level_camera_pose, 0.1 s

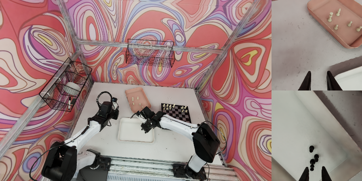R 91 805 336, -22 95 21, 70 0 71, 19. L -133 748 440, 24 66 71, 95 0 -32, 22. Camera 882, 2 76 65, 100 -3 0
R523701334478595521570500571019 L467687360524566571595500468022

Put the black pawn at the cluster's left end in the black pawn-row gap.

R521703334476595522569501573019 L467687360524566571595500468023
